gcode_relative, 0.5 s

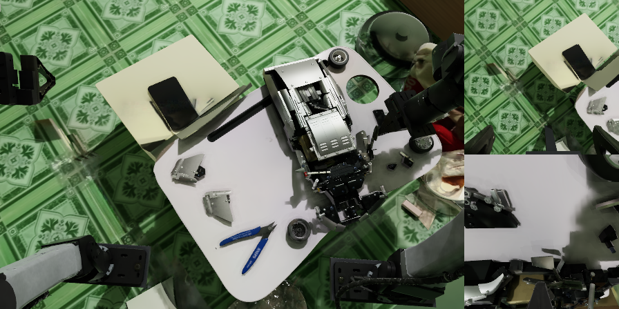R 314 -299 59, -14 35 -93, -94 -35 1, 0. L 274 345 310, 45 -1 -89, 0 -100 1, 93. Camera 52 0 746, 27 4 -96, 6 -100 -2

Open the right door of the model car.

T1 G91 G1 X1.2 Y-7.2 Z31.7 A0.0 B0.1 C0.1 S0.0
